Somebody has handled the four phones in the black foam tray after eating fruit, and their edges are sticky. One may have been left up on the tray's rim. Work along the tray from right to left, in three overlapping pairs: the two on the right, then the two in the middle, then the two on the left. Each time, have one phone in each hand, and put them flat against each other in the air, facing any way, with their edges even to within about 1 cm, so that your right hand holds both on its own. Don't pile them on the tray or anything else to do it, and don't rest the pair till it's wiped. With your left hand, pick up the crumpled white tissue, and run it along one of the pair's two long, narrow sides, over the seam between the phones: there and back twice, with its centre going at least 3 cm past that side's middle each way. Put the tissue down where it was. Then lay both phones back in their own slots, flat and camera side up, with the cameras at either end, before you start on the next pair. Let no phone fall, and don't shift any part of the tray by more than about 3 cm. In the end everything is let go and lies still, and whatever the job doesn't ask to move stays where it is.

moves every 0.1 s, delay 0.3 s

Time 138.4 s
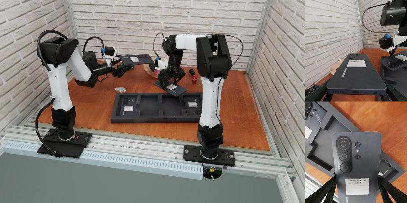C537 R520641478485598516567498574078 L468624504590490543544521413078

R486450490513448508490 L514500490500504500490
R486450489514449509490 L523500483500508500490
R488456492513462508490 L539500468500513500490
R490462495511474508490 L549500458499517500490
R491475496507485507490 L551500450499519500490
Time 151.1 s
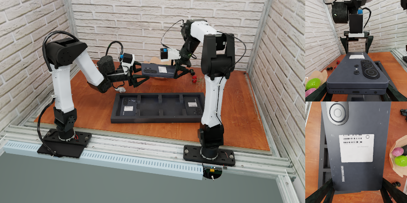C537 R526629481460591513489481598079 L495624477599490509511520403078

hold
hold
hold
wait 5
R499498499
hold
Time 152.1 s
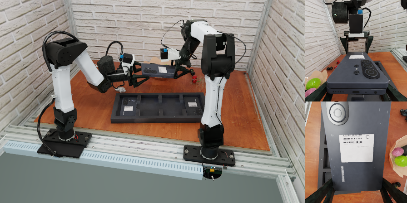C537 R526629481460591513489481598079 L495624477599490509511521403078

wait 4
L500499500499500500514
L500499500499500500515
L500500500499500500513
R500497501 L502511502496500503500
R499497501 L503521504493500506500
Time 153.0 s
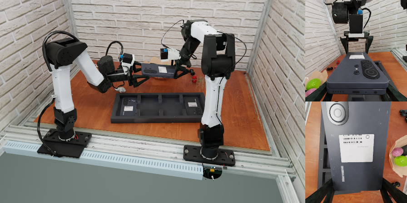C537 R526630480460591513489481597079 L495621476599487509512523404091

R499497501 L503521504493500506500
R499497501 L499521503494500506500
R500497501 L495519500495501505500
R499497501 L482516497497502504500
R499497501 L470515494498502504500
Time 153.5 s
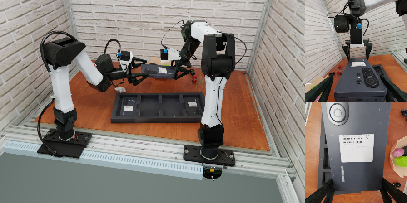C537 R526630480460591513488481597079 L495620476599485508512524404091

R499497501 L454514501498498503500
R500497501 L446507507499495501500
R498497510505500501490 L448515526496490505500
R495496518510500501490 L454529540491486510500
R488501537522498502490 L470541552488485517500
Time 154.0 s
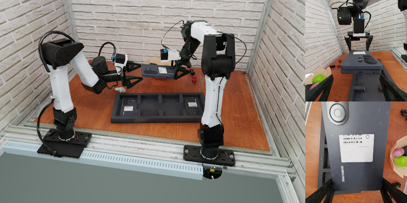C537 R526630480460591513489481598079 L482625479598489514516521404091

R482506552532497503490 L484548561487485522500
R476513554538496503490 L491554564486487528500
R473513555541496503490 L489567564483487534500
R472504551545496504490 L478578550478491542500
R472493549549497505490 L470582536474495548500
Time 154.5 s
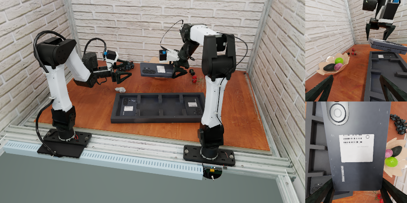C537 R522634489457586529487462592079 L471631502594505533532520407091

R474479541552497506490 L460575509470503551500
R474467535554498508490 L453570486466510552500
R477455524555498510490 L452558468464514546500
R480447515556499512490 L452546457463515541500
R486455504547500510490 L463545459469512529500
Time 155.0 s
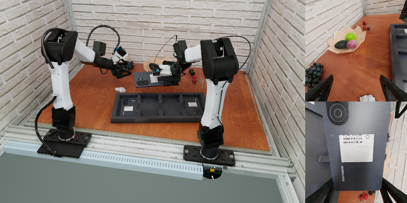C537 R513646495452568555483431571079 L464646524577552538532520407091

R490464497538501508490 L474547464477508518500
R495464502530502507490 L484541467483505510500
R498462510524504506490 L490529475487504505500
R500458517522505506490 L493519479490503503500
R501460516520505506490 L494515481491502502500
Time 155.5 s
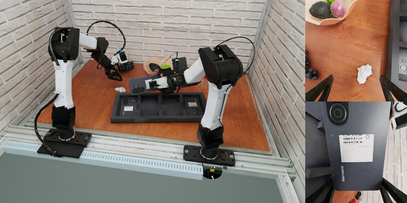C537 R507649489444546569484412545079 L454658520557580516519506402091

R501465514517504505490 L495514483491502502500
R501468512515504505490 L495514483491501501500
R501471511514504505490 L496513485492501501500
R500473509513503504490 L497509488495501500500
R499477508511502504490 L499504492497501500500
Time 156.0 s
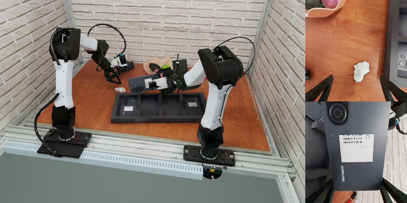C537 R507645491444539573486409538079 L453660518556582512517503401091

R498480506509501504490 L501501496
R498483505507500503490 L501498499
R499488503505500503490 L502498501
R499492502503500502490 L502498501
R499496501 L501498501
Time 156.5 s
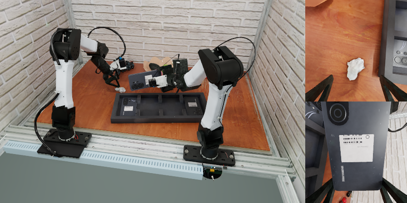C537 R508640493446532578489405530079 L452663515555583507516498401091

L501498501
L502498501
L501498501
L501498501
L501498501
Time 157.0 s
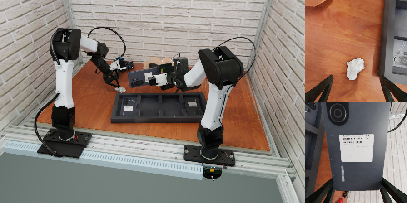C537 R507638494445528579490404527079 L452663515555583507516498401091

hold
hold
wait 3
L506507507502494499485
L512515514503488498485
L512522509502489499492
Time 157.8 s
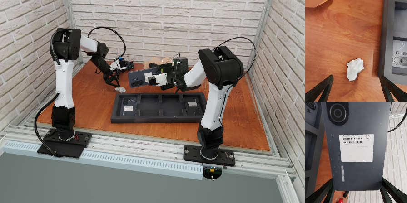C537 R507638494445528579490404527079 L452663514555583507516498401091

L510525503500491501500
L506524502500495502500
L501524503500496503500
L498524502500497503500
L498524501500497503500
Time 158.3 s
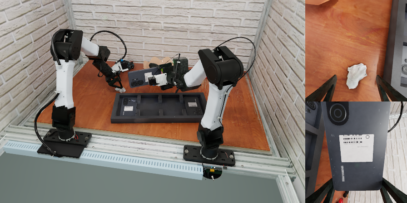C537 R507638494445528579490404527079 L455668516557581512524498403077

L498519500500498503500
L498514501500498503500
L498509501500498503500
L498508501500498503500
L498508500500498503500
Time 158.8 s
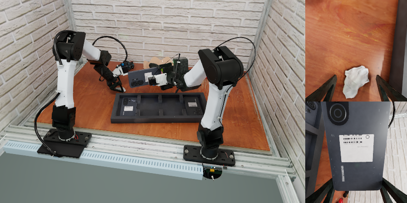C537 R507638494445528579490404527079 L455673516557581513525497403077

L497508500500498503500
L498508499500498503500
L499506499
L500503499
hold
